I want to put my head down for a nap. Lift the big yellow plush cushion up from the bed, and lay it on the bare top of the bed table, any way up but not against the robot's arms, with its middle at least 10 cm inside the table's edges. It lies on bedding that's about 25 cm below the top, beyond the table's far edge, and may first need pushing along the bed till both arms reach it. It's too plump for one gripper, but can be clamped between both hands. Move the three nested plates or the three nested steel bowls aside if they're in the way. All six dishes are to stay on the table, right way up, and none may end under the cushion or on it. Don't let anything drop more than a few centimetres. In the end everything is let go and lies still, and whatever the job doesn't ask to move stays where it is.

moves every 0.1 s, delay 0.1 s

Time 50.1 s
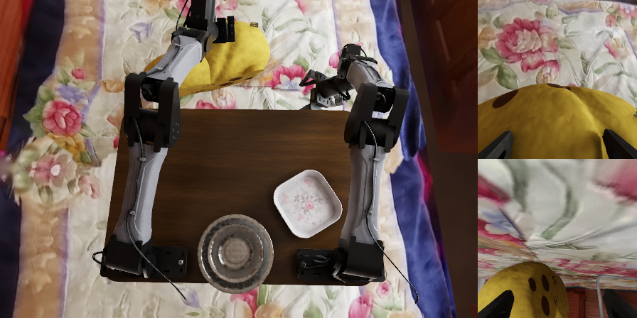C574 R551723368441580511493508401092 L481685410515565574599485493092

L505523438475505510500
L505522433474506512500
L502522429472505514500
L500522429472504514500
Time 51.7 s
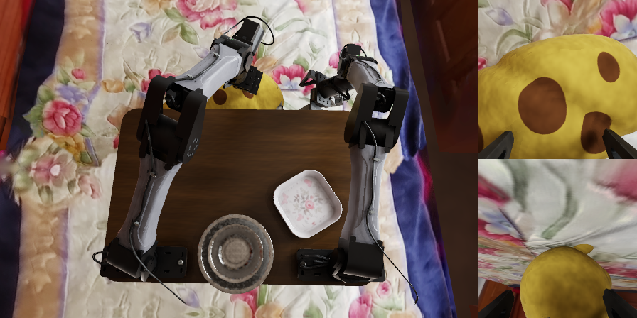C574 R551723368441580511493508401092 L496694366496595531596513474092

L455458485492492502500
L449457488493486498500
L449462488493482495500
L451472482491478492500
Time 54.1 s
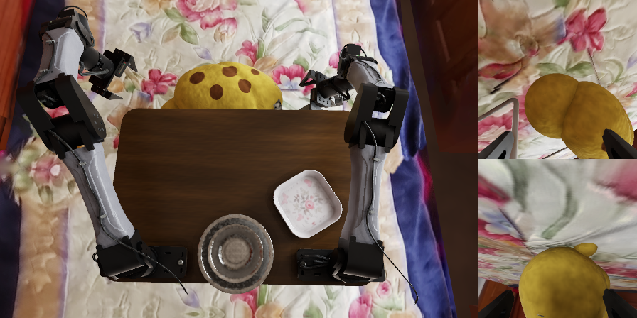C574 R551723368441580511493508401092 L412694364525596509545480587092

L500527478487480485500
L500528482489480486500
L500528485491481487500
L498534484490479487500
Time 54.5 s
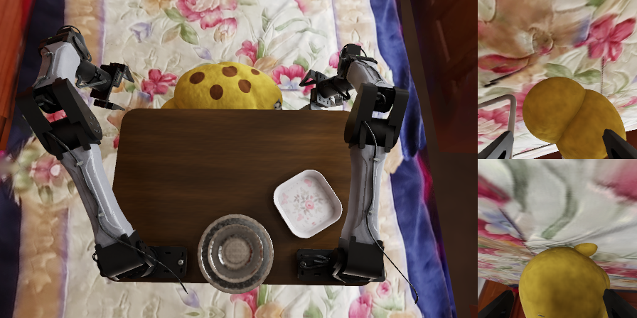C574 R551723368441580511493508401092 L409704361532594507527483595092

L499536483490480487500
L501535481490481486500
L504528482490484487500
L506522483491486488500
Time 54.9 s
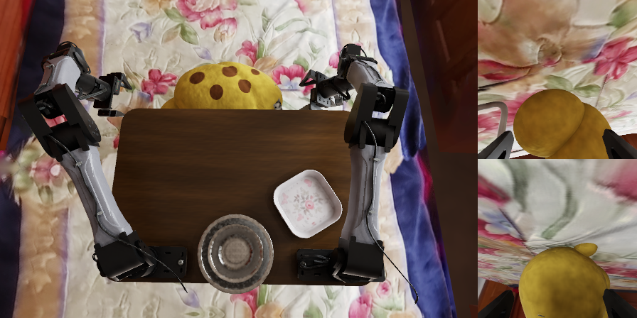C574 R551723368441580511493508401092 L405715360537592511511484598092

L507518484491488489500
L507514485492489490500
L506512485492490490500
L505509486493491491500
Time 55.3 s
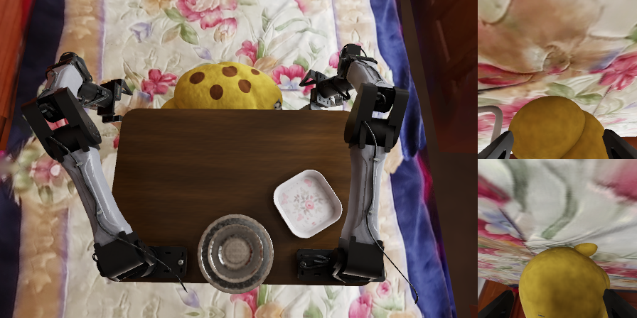C574 R551723368441580511493508401092 L404721359540591511502487599092

L506508486493491491500
L506507487493491491500
L507507486493492491500
L507507485492492491500
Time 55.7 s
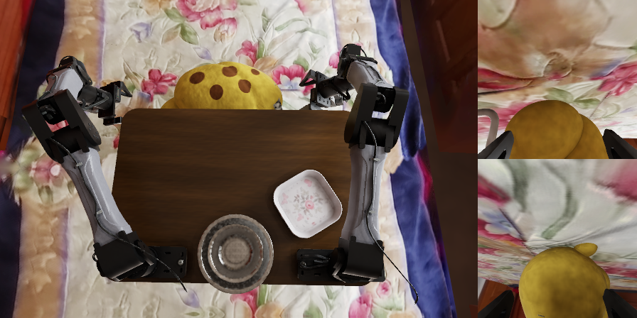C574 R551723368441580511493508401092 L403724359540591513497487599092

L507504486492494491500
L507501487493494492500
L509498486493495492500
L510497483492496492500
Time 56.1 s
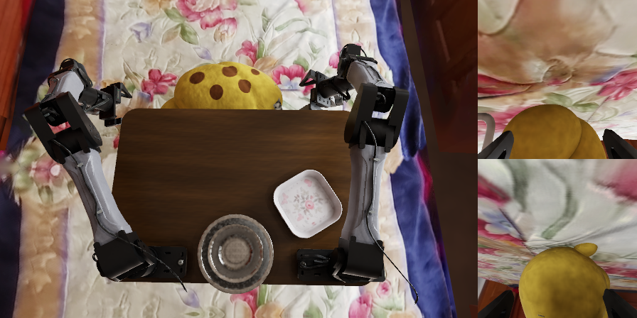C574 R551723368441580511493508401092 L403726359541590514495487599092

L510497483492496492500
L510497483492496492500
L510497483492496493500
L509498483492497494500
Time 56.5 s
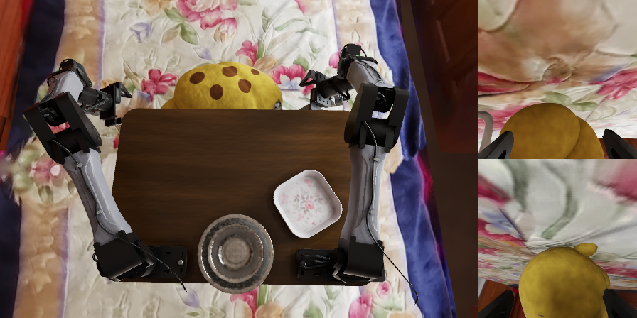C574 R551723368441580511493508401092 L403726359542589515493487599092

L508498485493499495500
L506496491496500497500
L503496495
L501497498
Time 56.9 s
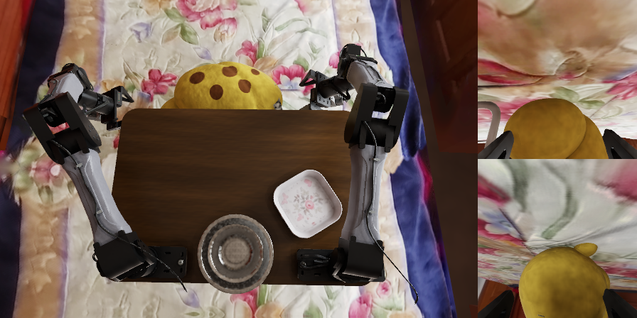C574 R551723368441580511493508401092 L405727355547588510490494599092

L499496501
L498495503
L498495504
L498495504
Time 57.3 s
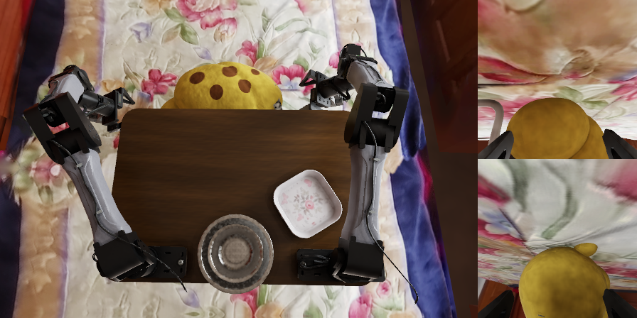C574 R551723368441580511493508401092 L406727354547588509490495599092

L498495504
L498495504
L498495504
L497495504
R493508501500499499500 L505504504500502503500
R486516503501498499500 L513513504499505504500
R478526505502497499500 L522524505498508506500
R470535505503496499500 L529535505497511508500
R469543503501497499500 L530541504497512509500
R469552497499498499500 L530551501496512510500
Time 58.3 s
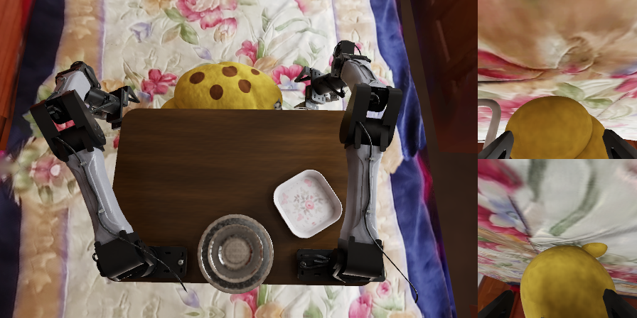C574 R546724372442580513497514401092 L411727356545589506496495600092

R471556496499498499500 L529560495494511510500
R480546496 L519554493495508509500
R482533496 L516542494496505507500
R483523494 L514530495497503505500
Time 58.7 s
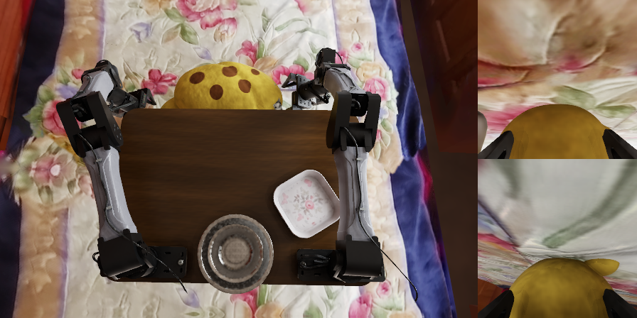C574 R538734372442581512500515401092 L420736357541591499507498600092

R481519493 L514526498499501505500
R479519490497501500500 L518525498499501504500
R476514488496500502500 L522524497498502501500
R475506492497499504500 L523517500499502499500
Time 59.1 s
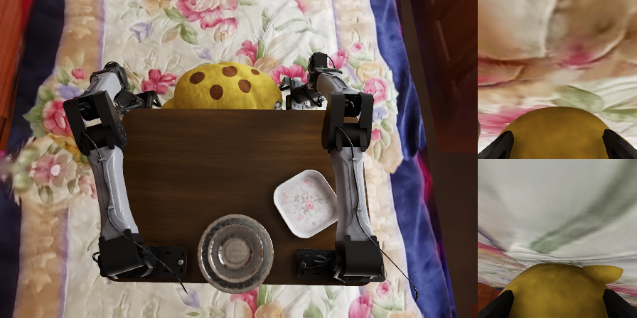C574 R534738371443581512500515401092 L424739356540592497508500600092

R476503486495497505500 L518511509503500497500
R476503479493495506500 L517508517506499496500
R478504475493493506500 L518508517506496495500
R479504471492492505500 L519508518506494493500
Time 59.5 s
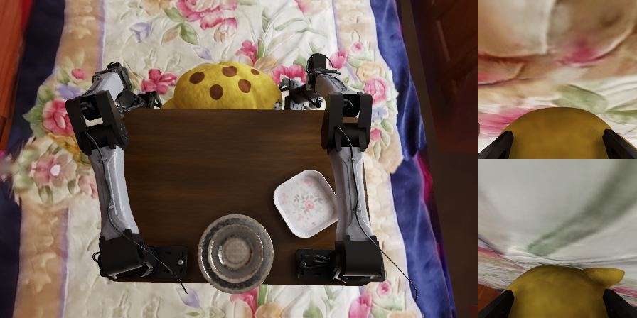C574 R533738370443581512499514401092 L425739356539592496508501600092

R479503467491490505500 L520509517506492491500
R480503463490489505500 L521509517505491489500
R481504460489488505500 L523509516505490487500
R481504456488487505500 L525509516505489486500
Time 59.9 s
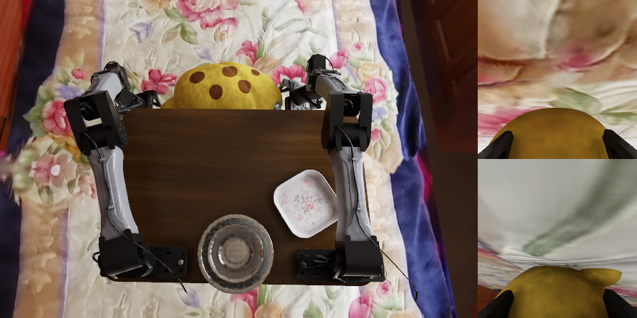C574 R534739369443581510501513401092 L423739357540592499502500600092

R481503455487487505500 L527509515504489485500
R480503454487487505500 L530510513503490484500
R479503456487488506500 L532510510502491484500
R479503457487488506500 L534510508501492484500
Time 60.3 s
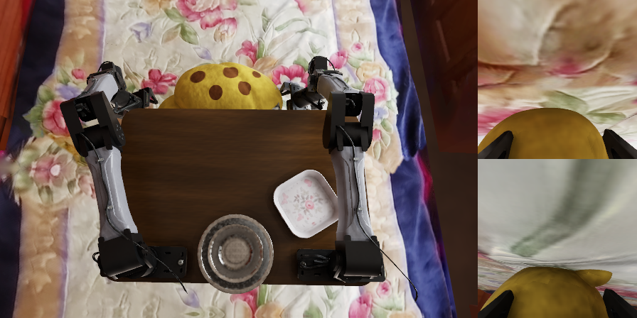C574 R535739366443582506506512401092 L422739360542591505493497600092

R487502463488490505500 L526512503500494486500
R495502468490492503500 L518514498498495488500
R504499474492493502500 L508513494497496490500
R513497480494495501500 L499512490496497492500
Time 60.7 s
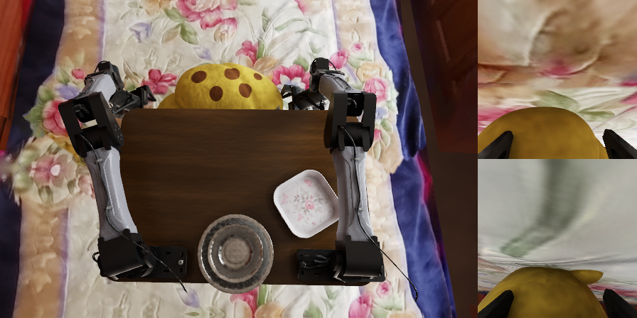C574 R536739363443582503510510401092 L421738363544589510488495599092

R519485487496496501500 L494502485495498493500
R521474494498497501500 L491495483496499495500
R525461502501498501500 L486487483498500497500
R527452507503499501500 L483474487501501499500
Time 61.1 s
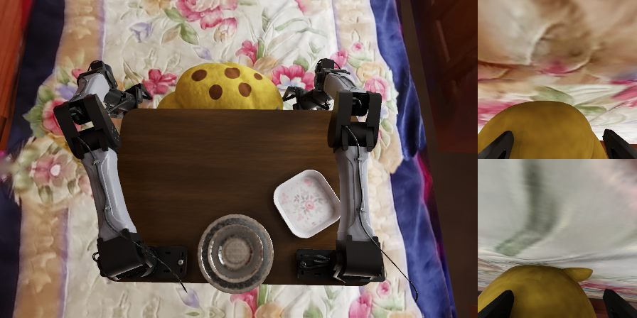C574 R540736361443582500513509401092 L418736361548587510485497599092

R518464503 L487473498503502500500
R509480496 L493479505505503500500
R501496489496498501500 L500492504503503500500
R498504485494498501500 L505502499501503499500
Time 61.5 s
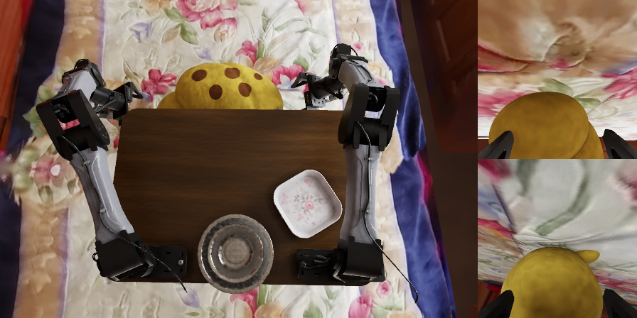C574 R546725367443582506513516402092 L413728360547587512483495599092

R498504486494498501500 L505504498
R498503487495498501500 L505504498
R498503489496499501500 L504504498
R499503493497499501500 L504504497
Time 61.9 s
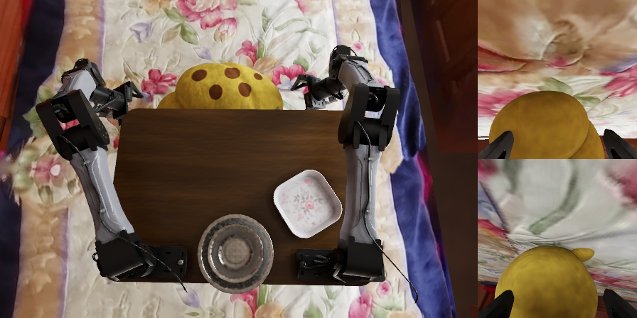C574 R546725364443582503514513402092 L413728360548587512485494599092

R499503495 L503504497
R500501499 L502504497
L501503498
R500501502 L501503499
